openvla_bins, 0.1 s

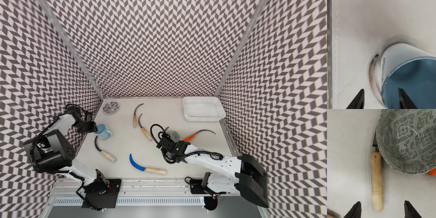R 52 267 687, -5 28 96, 86 -47 18, 49. L -514 159 781, 0 47 88, 99 -15 8, 42. Camera 798, -1 -63 -78

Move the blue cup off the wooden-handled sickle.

127 132 134 124 123 132 133 128 131 132 129 128 128 111
